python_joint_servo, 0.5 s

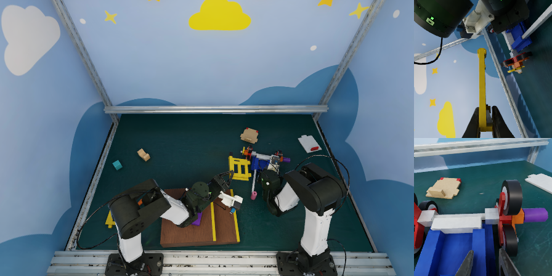R joints 25 112 24 64 35 16, 386 -244 37, 91 -24 -34, -26 -97 -1, 31. L joints -54 105 32 70 -9 108, 292 -48 148, 71 -70 -5, 19 26 -95, 12. Camera -126 36 892, 63 1 -78, 0 -100 -1
right.servo_j([0.429, 1.958, 0.415, 1.109, 0.614, 0.279])
right.gripper.move(0.031)
left.servo_j([-0.948, 1.828, 0.560, 1.223, -0.161, 1.889])
left.gripper.move(0.012)

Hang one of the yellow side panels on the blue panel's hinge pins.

right.servo_j([0.427, 1.988, 0.439, 1.127, 0.594, 0.251])
left.gripper.move(0.000)
